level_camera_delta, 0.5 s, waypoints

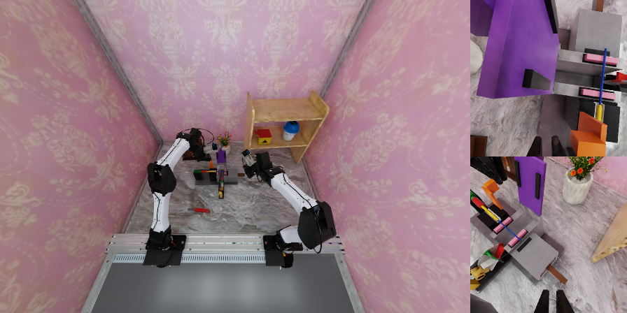R 61 697 473, -50 64 58, 76 1 65, 8. L -165 753 569, 50 87 7, 18 -2 -98, 10. Camera 898, 0 79 62, 100 0 0

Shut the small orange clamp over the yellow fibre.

R500500500500500500499 L512504503502499500499
